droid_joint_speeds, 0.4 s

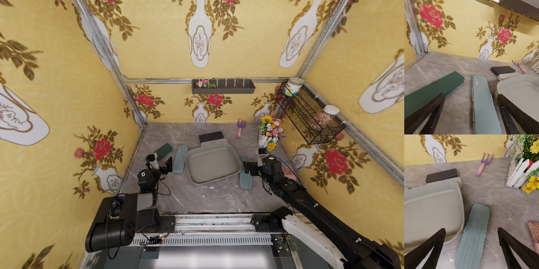R joints 21 49 28 -17 9 17, 277 -230 143, 78 12 -61, 6 -99 -13, 90. L joints 8 75 3 64 18 -9, 318 298 130, 97 -17 -15, -14 -97 20, 90. Camera -59 61 800, 65 0 -76, 0 -100 -1

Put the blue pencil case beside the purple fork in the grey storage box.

[0.66, 0.58, 0.31, -0.74, 0.03, 1.10, 0.00, 0.00, 0.00, 0.00, 0.00, 0.00, 0.00, 0.00]
